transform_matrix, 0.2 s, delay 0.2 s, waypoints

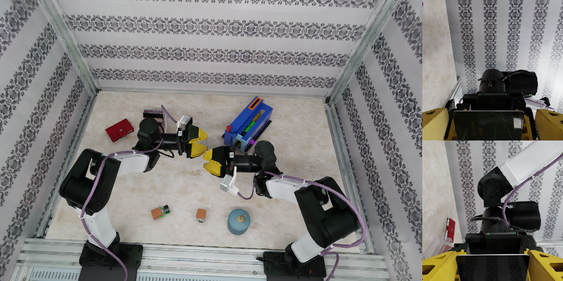R 263 -1 217, 1 100 -1, 1 1 100, 53. L 331 11 219, 1 -100 0, 0 0 100, 69. Camera -121 -27 954, 53 2 -85, 5 -100 1
right matrix: -1.000 0.009 0.007 0.263 0.007 0.005 1.000 -0.001 0.009 1.000 -0.005 0.217; gripper: 0.053
left matrix: 1.000 0.005 0.012 0.331 0.012 0.000 -1.000 0.011 -0.005 1.000 0.000 0.219; gripper: 0.069

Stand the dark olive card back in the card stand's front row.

right matrix: -1.000 0.003 -0.006 0.261 -0.006 0.005 1.000 0.000 0.003 1.000 -0.005 0.218; gripper: 0.046
left matrix: 1.000 0.008 0.009 0.331 0.009 -0.004 -1.000 0.011 -0.008 1.000 -0.004 0.216; gripper: 0.050
